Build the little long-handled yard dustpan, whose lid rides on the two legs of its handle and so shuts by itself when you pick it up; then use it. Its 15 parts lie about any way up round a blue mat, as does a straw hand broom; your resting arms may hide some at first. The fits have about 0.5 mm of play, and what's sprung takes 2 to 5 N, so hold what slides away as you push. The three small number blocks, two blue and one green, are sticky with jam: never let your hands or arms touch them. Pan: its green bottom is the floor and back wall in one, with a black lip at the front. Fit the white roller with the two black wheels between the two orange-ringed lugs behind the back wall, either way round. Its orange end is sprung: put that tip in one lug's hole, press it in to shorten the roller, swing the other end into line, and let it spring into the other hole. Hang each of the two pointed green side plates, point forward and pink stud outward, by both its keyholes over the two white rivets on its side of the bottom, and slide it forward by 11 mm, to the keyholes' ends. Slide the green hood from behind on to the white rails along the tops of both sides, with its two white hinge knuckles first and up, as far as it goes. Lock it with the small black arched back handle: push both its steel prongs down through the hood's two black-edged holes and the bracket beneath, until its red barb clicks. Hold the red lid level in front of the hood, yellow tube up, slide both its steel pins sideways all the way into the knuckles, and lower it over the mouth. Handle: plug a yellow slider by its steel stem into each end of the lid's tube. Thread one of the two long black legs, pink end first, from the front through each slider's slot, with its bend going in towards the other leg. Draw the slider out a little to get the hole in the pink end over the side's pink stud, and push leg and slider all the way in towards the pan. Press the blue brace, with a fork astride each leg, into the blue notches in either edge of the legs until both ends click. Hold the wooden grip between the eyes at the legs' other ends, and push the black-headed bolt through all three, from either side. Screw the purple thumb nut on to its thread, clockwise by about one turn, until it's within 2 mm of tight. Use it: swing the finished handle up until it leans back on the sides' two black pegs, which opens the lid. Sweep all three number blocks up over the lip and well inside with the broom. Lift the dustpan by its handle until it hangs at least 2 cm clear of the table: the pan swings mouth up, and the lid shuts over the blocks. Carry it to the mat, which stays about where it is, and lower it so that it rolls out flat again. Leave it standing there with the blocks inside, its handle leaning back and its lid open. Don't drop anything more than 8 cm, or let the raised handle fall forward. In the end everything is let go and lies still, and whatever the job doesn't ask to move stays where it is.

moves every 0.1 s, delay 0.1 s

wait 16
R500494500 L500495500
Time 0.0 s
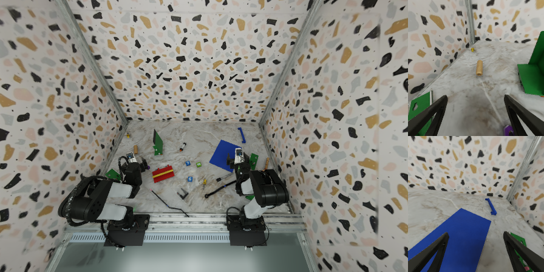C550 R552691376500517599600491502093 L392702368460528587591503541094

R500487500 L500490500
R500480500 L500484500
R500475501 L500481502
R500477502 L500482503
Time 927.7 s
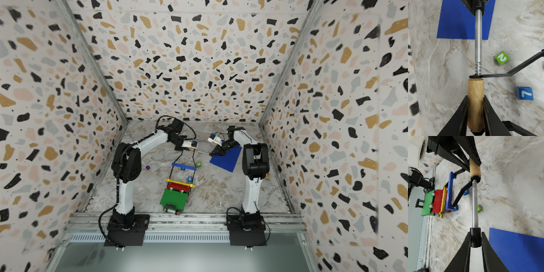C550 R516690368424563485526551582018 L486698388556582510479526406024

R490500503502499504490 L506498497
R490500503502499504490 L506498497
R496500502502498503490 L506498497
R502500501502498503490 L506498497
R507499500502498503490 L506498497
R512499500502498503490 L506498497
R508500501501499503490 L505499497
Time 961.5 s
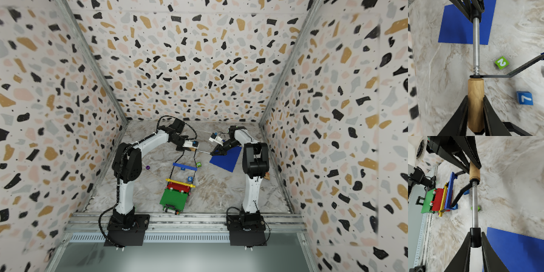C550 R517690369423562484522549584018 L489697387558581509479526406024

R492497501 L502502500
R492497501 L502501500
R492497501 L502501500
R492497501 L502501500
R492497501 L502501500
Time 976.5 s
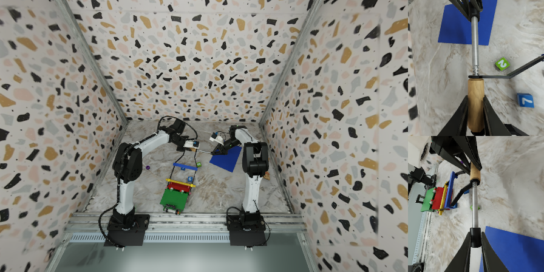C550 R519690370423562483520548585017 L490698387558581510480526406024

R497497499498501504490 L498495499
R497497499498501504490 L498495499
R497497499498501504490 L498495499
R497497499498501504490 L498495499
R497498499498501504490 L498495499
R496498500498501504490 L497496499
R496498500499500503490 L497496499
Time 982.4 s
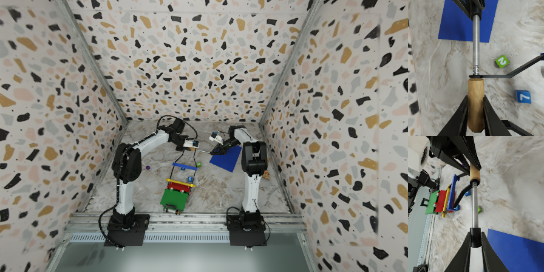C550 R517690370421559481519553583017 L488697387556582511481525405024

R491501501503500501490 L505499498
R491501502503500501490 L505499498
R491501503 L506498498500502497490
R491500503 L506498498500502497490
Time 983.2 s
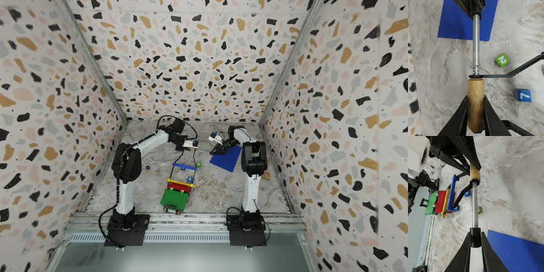C550 R516690370421559481519553583018 L487697388555583511481525405024

R491498503503500501490 L507498498500502497490
R491498503503500501490 L507498497500502497490
R491498503503500501490 L507498497500502497490
R491498503504499501490 L507498497500502497490
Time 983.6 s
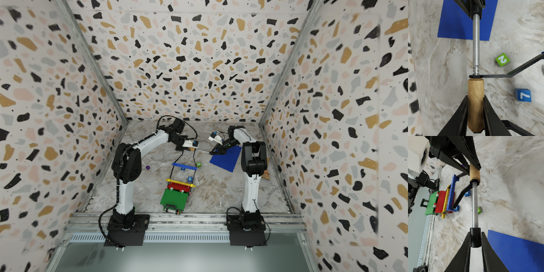C550 R516690370421559481520553582018 L487697388555583511481525405024

R491498503504499501490 L508498497500502497490
R491498503504499501490 L508498497500502497490
R491498503504499501490 L507498497500502497490
R491498503504499501490 L508498497500502497490
R491498503504499501490 L508498497500502497490
R491498503504499501490 L507498497500502497490
R491498503504499501490 L507498497500502497490
R491498503504499501490 L508498497500502497490
R494498502504499501490 L507498497500502497490
R497498502504499501490 L507498497500502497490
R499498501504499501490 L507498497500502497490
R502498500504499501490 L507498497500502497490
R504498499504499501490 L507498497500502497490
R507498499503500501490 L507498497500502497490
R506498498 L507498497500501497490
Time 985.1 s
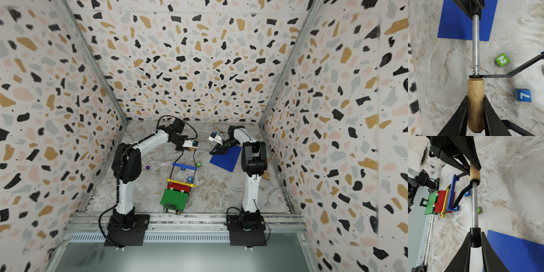C550 R517690370421559481519552583018 L487697387555583511481526405024

R505498498 L506498497500501497490
R504498498 L505498497
R503498498 L504499496
R503498498 L504499496
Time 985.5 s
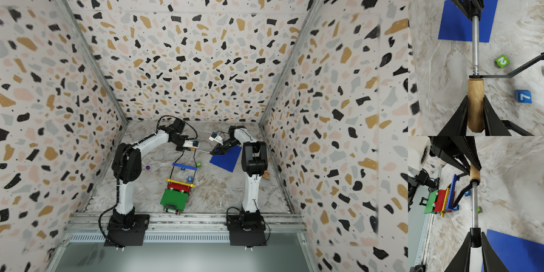C550 R517690370421558481518551584018 L488697387556582511481526405024

R503498498 L504499497
R503498498 L504499497
R503498498 L504499496
R503498499 L503499497
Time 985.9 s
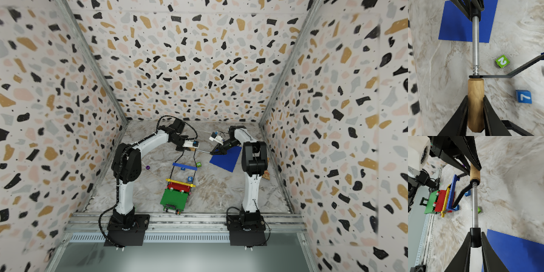C550 R517690370421558481518552584018 L488697387556582511481526405024

R502498499 L503499497
R502498500503500498490 L503499497
R502498500503500498490 L503499497
R502497500503500498490 L502499497
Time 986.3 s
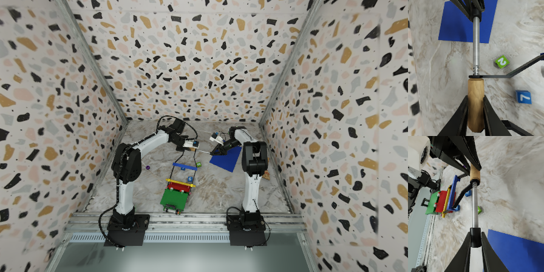C550 R517690370420556481518553583018 L488697387556582511480526406024

R502497500502500498490 L503499498
R502497500502500498490 L503499497
R502497500502500498490 L502499497
R502497500502500498490 L502499497
R502497500502499498490 L503499498
R502497500502500498490 L503499497
R502497500502500498490 L502499497
R502497500502500498490 L502499497
R502497500502500498490 L502499497
R502497501502500498490 L502499497
R502498501502499498490 L502499497
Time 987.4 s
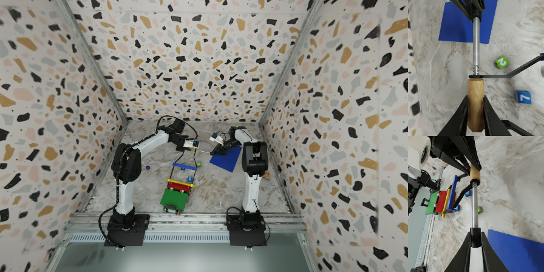C550 R517690369420557482518552583017 L489696387556582511480527406024

L502501497
L502501497
L502501497
L502501497
L502501497
L502501497
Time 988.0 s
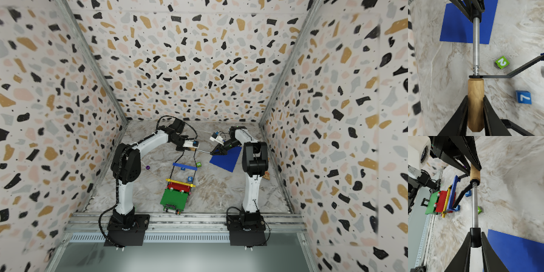C550 R518690369420557482518552584018 L489696387557581512480527406024

L501501498
L501501498
L501502498
L501501498
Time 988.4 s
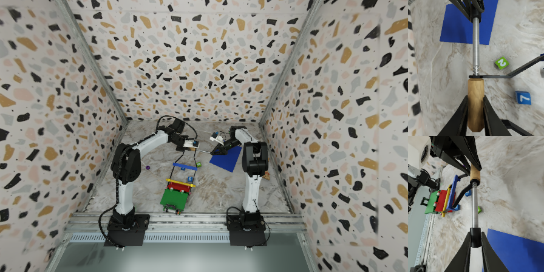C550 R518689370420558482518551584018 L489696387557581511481527406024

L500501498
L500501498
L500501498
L500501498
L500501498
L500501498
R499501500501501499490 L500501498
R497501501503501499490 L500501499
R497501501507501498490 L500501499
R497502502511501498490 L500502499
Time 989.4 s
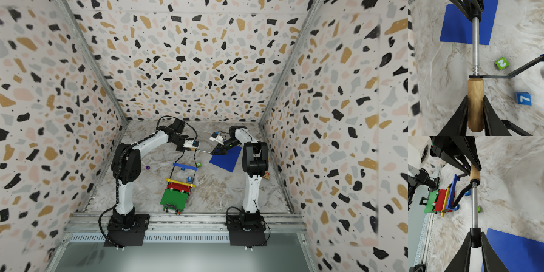C550 R518689370421559483519549585018 L489696387557581512481527406024

R497502503516501497490 L500502499
R497503504520502497490 L500502499
R497503505523502496490 L500502499
R496503506525502496490 L499502500
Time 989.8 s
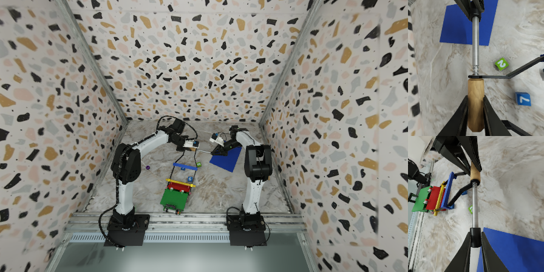C550 R518690369423564493521535591017 L490696387558581511481527406024

R495504508526501496490 L498502501
R494504509526501496490 L497502501
R494504509526501496490 L497503501
R493504509525501496490 L497503501
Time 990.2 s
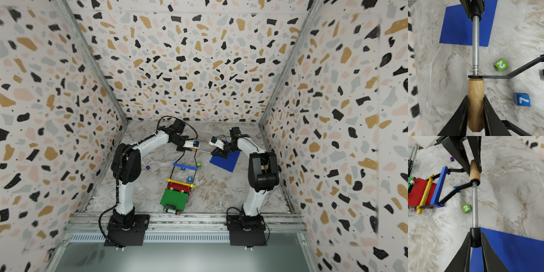C550 R518691368428568510524512596017 L490696386558581511480526406024

R493504508522500497490 L497502502
R493503509520500498490 L498501502
R493503510516500499490 L498500503
R493503509513500500490 L498501503
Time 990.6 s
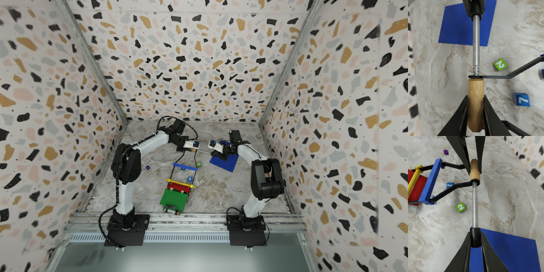C550 R518692368431569523525493597018 L490696386558581510480526405024

R492502509508500501490 L498501503
R492502509505500502490 L498500502
R492502509499499503490 L498500502
R492502509495499504490 L498500502
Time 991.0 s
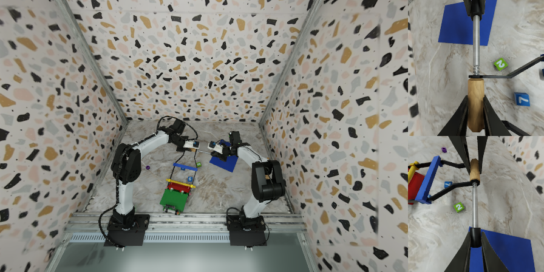C550 R518693368432569526525488596018 L490697386558581510480526405024

R492502509489499505490 L498500502
R491502508485499507490 L498500502
R491503508481499509490 L499500502
R491503506478499510490
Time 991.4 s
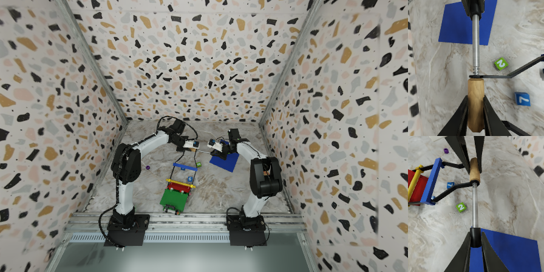C550 R518692368432571519524497597018 L489697386557581511481526405024

R492503505476499511490
R494503504475500511490 L498501501
R496504502474501510490 L496501502
R497504501475501510490 L495502502
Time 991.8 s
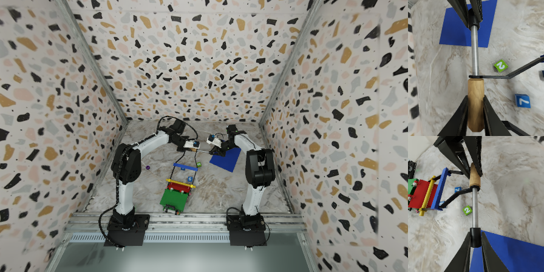C550 R515690369428569500521522595018 L491696386559580510480527406024

R498505500477502510490 L495502503
R499504499478502509490 L495502502
R499504500483502508490 L495502502
R499504501486502507490 L495502503
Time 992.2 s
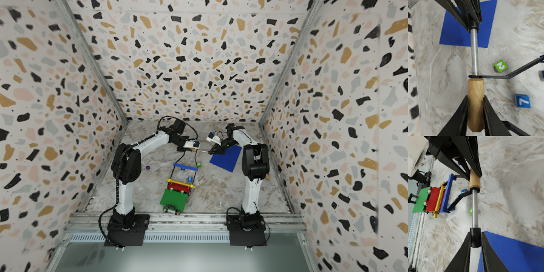C550 R515689370425565488520539590018 L491696386559580510480526406024

R499505501491502507490 L495502503
R499505501493502507490 L495502502
R499505501494502507490 L495502503
R499505501494502506490 L495502503
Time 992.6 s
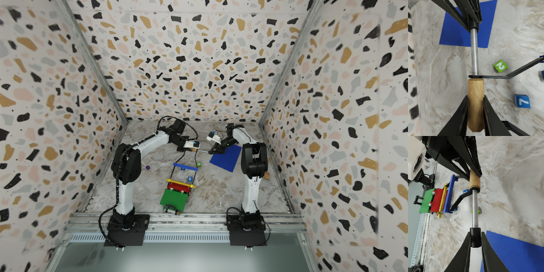C550 R515688370425564484520545587018 L491696386559580510480526406024

R499505502495502506490 L495502503
R498505502495502506490 L495502503
R498505502495502506490 L495502503
R498505502495502506490 L495502503
R498505502495502506490 L495502503
R498505502495502506490 L495502503
R499505502495502506490 L495502503
R499503502497502504490 L496501502
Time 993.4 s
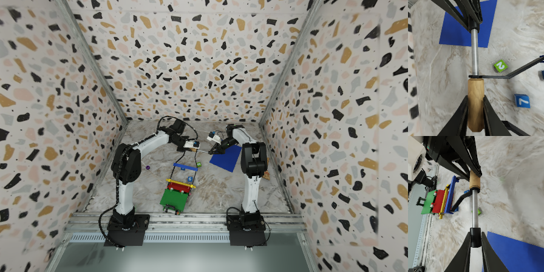C550 R514689370423561482519549585018 L490696386559580510480526406024

R501502502 L497501502
R502501502 L497502502
R502501502 L497502502
R502501502 L497502502
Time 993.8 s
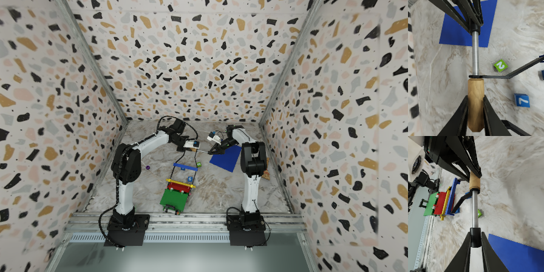C550 R514689370421558482518551584018 L490696386558581510480526406024

R502502502 L497502502
R503501502 L497502502
R503502502 L497502502
R502502501 L497502502
R502501502 L498502501
R503502502 L498502501
R503502502 L498502501
R500502502 L498503501
R497501502 L499503501
R494501503 L499503501
R491501504 L499503501
R489501504 L499503501
R488501505 L499503501
R488501505 L500503501
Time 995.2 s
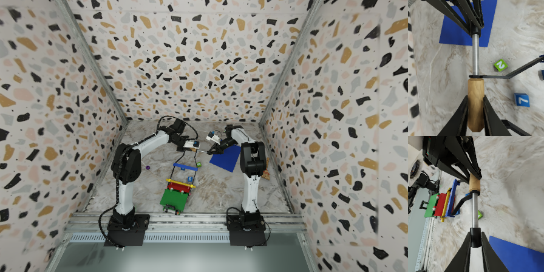C550 R512689370421558482519552583018 L490696386558581510480526405024

R488501505502501499490 L500503501
R487501506 L500503501
R487501506 L501503501
R490501505 L501503501
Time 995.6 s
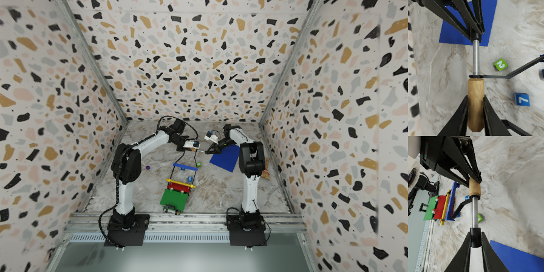C550 R509689371421558482519552583018 L490696386557581511480526405024

R490501506502500498490 L501503500
R489501506502500498490 L501502501
R491501505503500498490 L501502501
R491501505503501498490 L501502500
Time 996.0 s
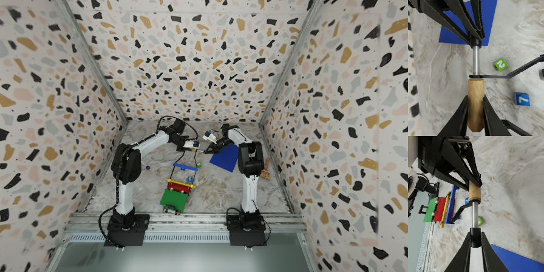C550 R507689371421558482520553583017 L490696386557581511480526406024

R491501505503501498490 L501502500
R492501505503501498490 L501502501
R495501505503500498490 L501502501
R497501504503500498490 L502502500
